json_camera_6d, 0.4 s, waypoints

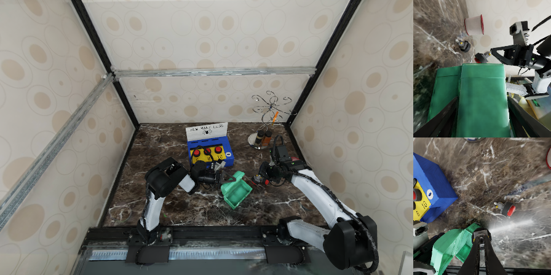R 281 183 818, -18 29 94, 86 51 1, 7. L 128 228 823, 99 16 -2, 7 -54 -84, 76. Camera 883, -1 -65 -76
{"right": {"position": [0.281, 0.183, 0.818], "rotation": [0.482, -0.807, 0.341, 0.857, 0.515, 0.006], "gripper": 0.007}, "left": {"position": [0.128, 0.228, 0.823], "rotation": [0.140, -0.825, 0.547, 0.073, -0.543, -0.837], "gripper": 0.076}}

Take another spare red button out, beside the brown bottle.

{"right": {"position": [0.293, 0.125, 0.861], "rotation": [0.509, -0.707, 0.491, 0.777, 0.623, 0.093], "gripper": 0.000}, "left": {"position": [0.137, 0.233, 0.819], "rotation": [0.158, -0.886, 0.436, 0.234, -0.396, -0.888], "gripper": 0.066}}
